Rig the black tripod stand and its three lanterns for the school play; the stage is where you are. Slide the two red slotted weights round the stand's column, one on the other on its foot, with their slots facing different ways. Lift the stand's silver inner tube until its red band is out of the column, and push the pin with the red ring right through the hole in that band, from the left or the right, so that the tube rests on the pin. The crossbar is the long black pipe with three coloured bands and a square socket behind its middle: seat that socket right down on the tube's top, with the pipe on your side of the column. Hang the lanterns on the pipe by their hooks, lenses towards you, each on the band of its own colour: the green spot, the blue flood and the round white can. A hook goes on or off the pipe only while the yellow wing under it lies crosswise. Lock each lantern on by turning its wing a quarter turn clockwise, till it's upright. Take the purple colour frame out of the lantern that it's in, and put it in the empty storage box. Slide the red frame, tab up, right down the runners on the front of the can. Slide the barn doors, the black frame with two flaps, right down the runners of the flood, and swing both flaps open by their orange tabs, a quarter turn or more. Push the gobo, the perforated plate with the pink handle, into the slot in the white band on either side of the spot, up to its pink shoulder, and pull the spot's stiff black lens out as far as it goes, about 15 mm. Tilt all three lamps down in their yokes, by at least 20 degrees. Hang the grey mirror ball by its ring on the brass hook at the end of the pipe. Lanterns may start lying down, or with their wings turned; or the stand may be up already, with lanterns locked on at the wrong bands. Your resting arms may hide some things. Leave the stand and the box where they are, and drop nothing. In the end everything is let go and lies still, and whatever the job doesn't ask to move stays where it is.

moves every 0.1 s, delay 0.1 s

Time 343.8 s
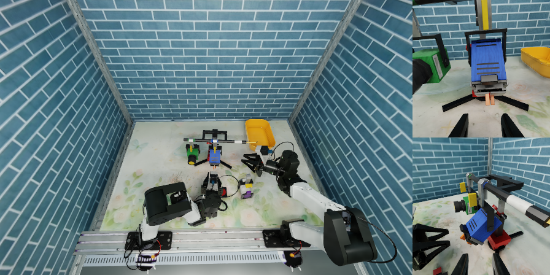C550 R545669359410509543543500590027 L511693351510504599600503490037

L504487496503501492500
L504487496502501492500
L504488496502501493500
L504487496502501493500
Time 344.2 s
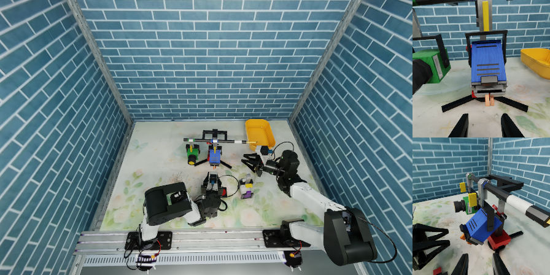C550 R545669359410509543543500590027 L511693351510504599600502490037

L504487496502501493500
L504487496502501493500
L504487496502501493500
L504487496502501493500
L504487496502501493500
L504488496502501493500
L502488498502500493500
L501489499502500494500
L501490500502500495500
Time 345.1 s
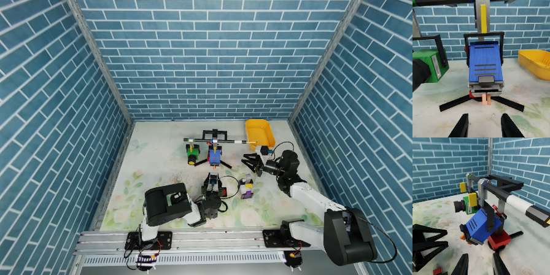C550 R545669359410509543543500590027 L512693350511503599599499489037

L501490500502500496500
L501491500502500496500
L501492500501500497500
L501493500501500497500
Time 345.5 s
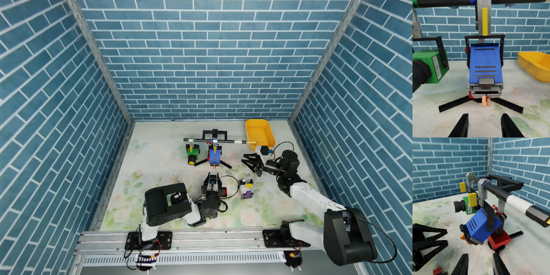C550 R545669359410509543543500590027 L512692350511502599599498489037

L500493500
L501493500
L501493500
L501493500
L501493500
L501493500
L501494500
L501496500
L501497500
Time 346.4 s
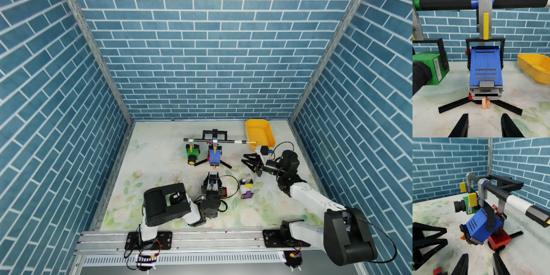C550 R545669359410509543543500590027 L512691350511502599599496489037

L501498500
L501498500
L501498500
L501498500
L501498500
L501498500
L501498498499500500500
L501498497496500500500
L500499494492500501495
L499501493488500502495
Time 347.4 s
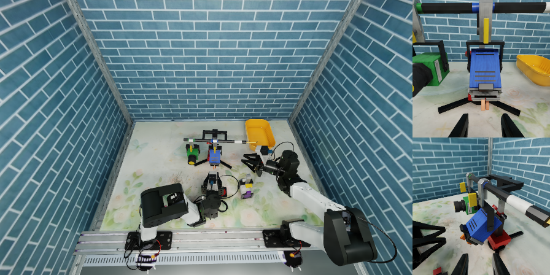C550 R545669359410509543543500590027 L512689349511502599599494489037

L498506490483500504491
L497512488479501507494
L495517487477501509492
L493522486476502511495
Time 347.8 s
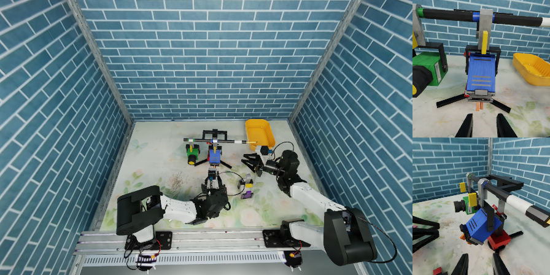C550 R545669359410509543543500590027 L514682346512514598599487489027

L491526486477501512494
L490525486478501512500
L491526498484501510500
L492525510488501508500
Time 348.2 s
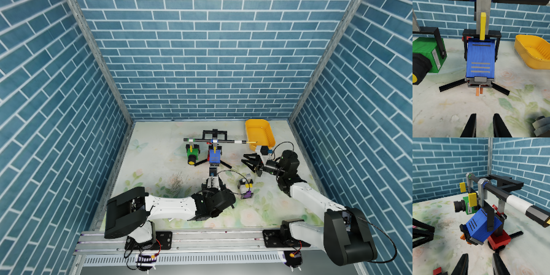C550 R545669359410509543543500590027 L514685343513532594599490490020

L494523515493501506500
L496520517495500505500
L500517510497501505500
L500516505497501506500
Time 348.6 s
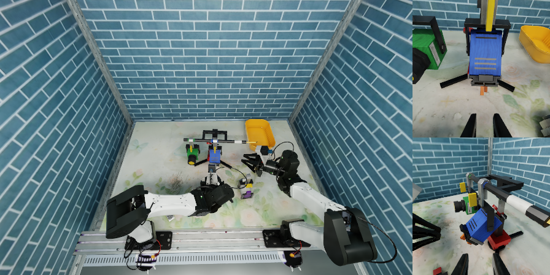C550 R545669359410509543543500590027 L512688346512538592599490491020

L499512503498501505500
L498511503498500505500
L498511503499500505500
L498511503499500505500
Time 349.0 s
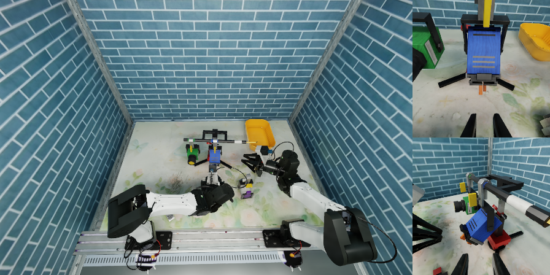C550 R545669359410509543543500590027 L513688347513539591599491490020

L498511503499500505500
L497511503498500505500
L497512503498500505500
L497512503498500505500
L497512503499500505500
L497511503499500505500
L496512503499500505500
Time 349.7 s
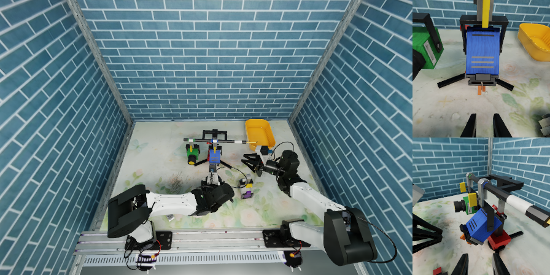C550 R545669359410509543543500590027 L513688347514539591599490489020

L496512503498499505500
L495513503498499505500
L495513503498499506500
L495513503498499506500
L495513503498499506500
L495513503498499506500
L495513503498499506500
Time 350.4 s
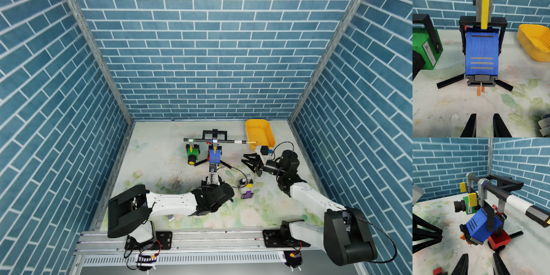C550 R545669359410509543543500590027 L513688347514539591599490489020

L496511502498500505500
L497506501499500503500
L499503500
L499502500
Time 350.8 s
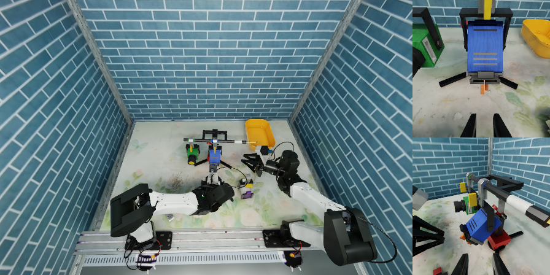C550 R545669359410509543543500590027 L513691347512540591599493490020

L499502500
L499502500
L499505505
L499508510501500502500
L500511518
L502512522502500500500
L503510520
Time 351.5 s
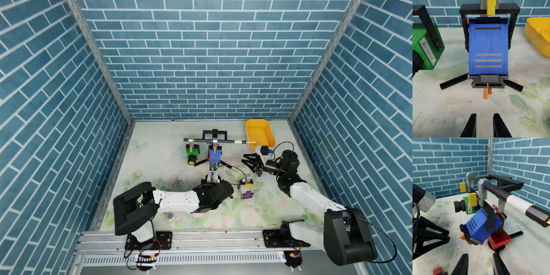C550 R545669359410509543543500590027 L512693351509540591600496492020

L504507516502502499500
L505502508502503498500
L504500504502502498500
L503500501
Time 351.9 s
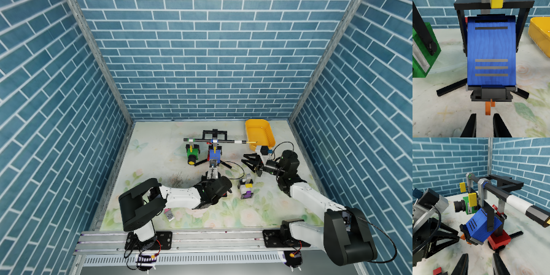C550 R545669359410509543543500590027 L512695356509539591600496491020

L502501500
L501502500
L501502500
L500502499
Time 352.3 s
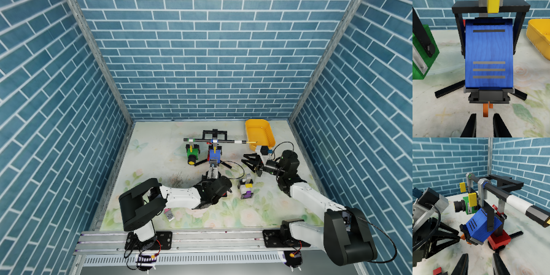C550 R545669359410509543543500590027 L513695356510539592599495491020

L500502499
L500503499
L500503499
L500502499
L500503499
L500503499
L500504502
L501505505
L501506507
L501505508
L503503508
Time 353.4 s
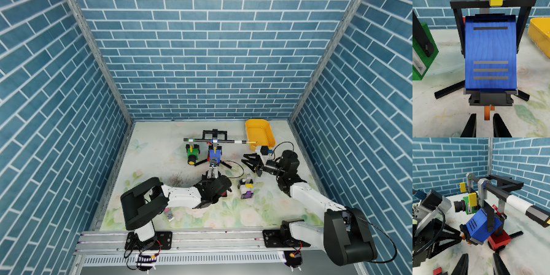C550 R545669359410509543543500590027 L512696358509539592600496491020

L503502507
L504500505
L504499503
L504498502
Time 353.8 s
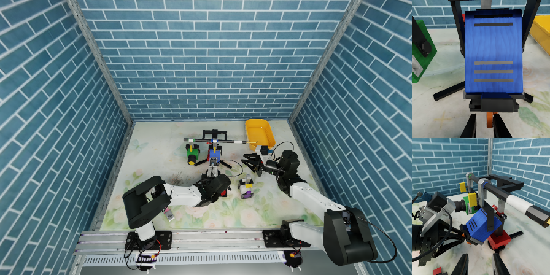C550 R545669359410509543543500590027 L512698360509539591600497491020

L503498502
L503498502
L503498501
L503498501
L503498501
L503498501
L503498501
L503498501
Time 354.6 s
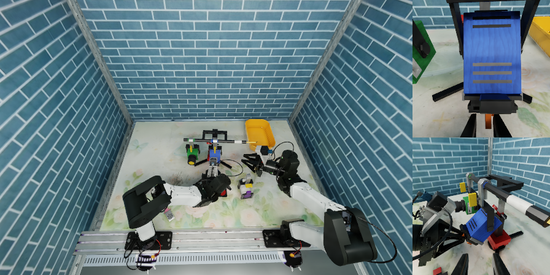C550 R545669359410509543543500590027 L512697360510539592600496491020

L502499501
hold
hold
L500500500500500500495
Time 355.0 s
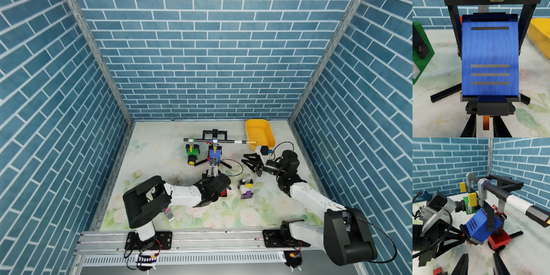C550 R545669359410509543543500590027 L513697360511538592599495490020

L500500500500500500495
L500500500500500500495
L500500500500500500495
L500500500500500500495
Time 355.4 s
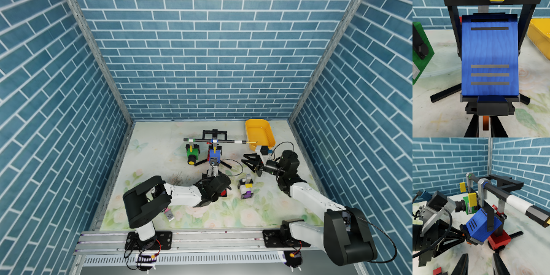C550 R545669359410509543543500590027 L513697360511538592599495490014

L500500500500500500495
L500500500500500500495
L500500500500500500495
L500500500500500500495
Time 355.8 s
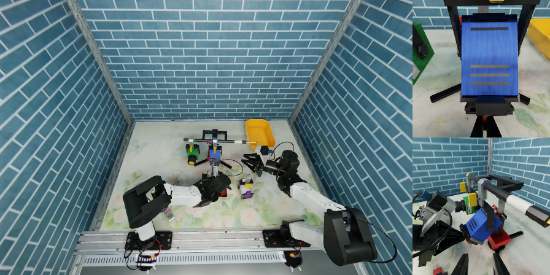C550 R545669359410509543543500590027 L513697360511538592599495490006

hold
hold
L500500500500500500508
hold
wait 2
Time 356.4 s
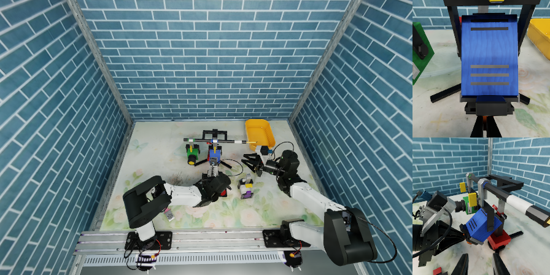C550 R545669359410509543543500590027 L513697360511538592599495490006

L500500500500502502500
L499501499500505504500
L499501498501509508500
L497502496501512511500
L496502496501515513500
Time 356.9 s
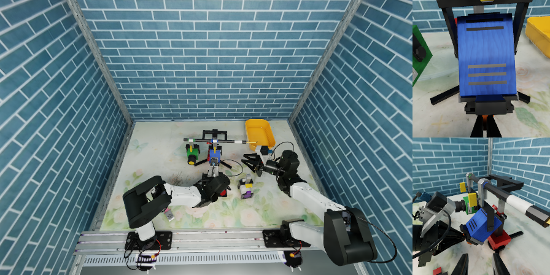C550 R545669359410509543543500590027 L513697360513538592599499486006

L496502495501517514500
L496502495501518516500
L496502495501518517500
L496502495502519517500
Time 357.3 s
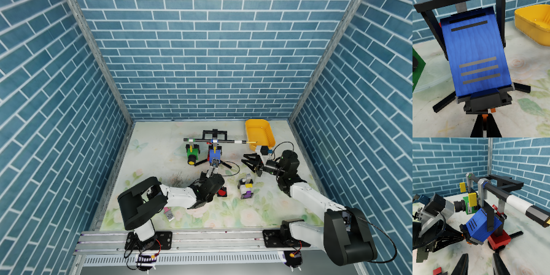C550 R545669359410509543543500590027 L512698359522539590595512472006

L496502495502519517500
L496502495502519517500
L496502495502519518500
L495501495502519518500
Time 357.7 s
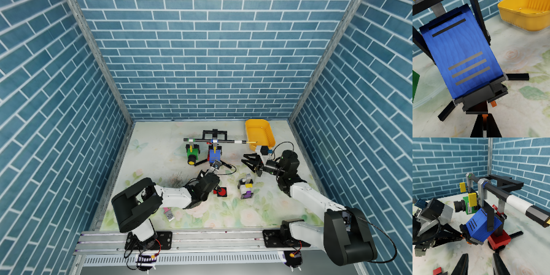C550 R545669359410509543543500590027 L511698359531541586586527456006

L495502495502520518500
L495501495502520518500
L495501495502520518500
L495501496502520518500
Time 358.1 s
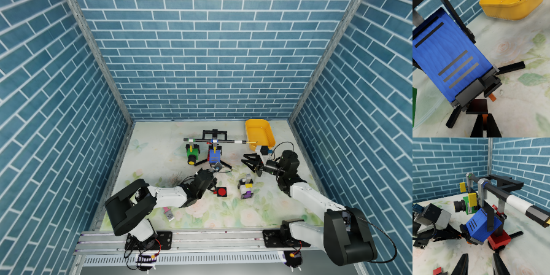C550 R545669359410509543543500590027 L509699358539546580571541442006

L494501496502520518500
L494501496503520518500
L495500497503520518500
L495500497503520518500
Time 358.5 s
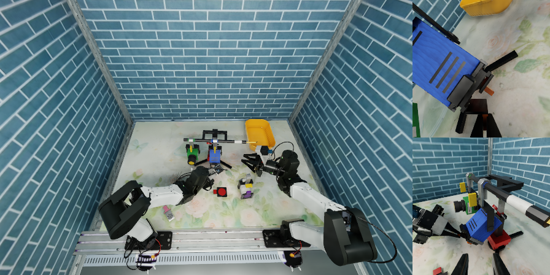C550 R545669359410509543543500590027 L508699358545551573551552432006

L495499497502520518500
L495499498502519518500
L495499498501519518500
L495499498502519518500
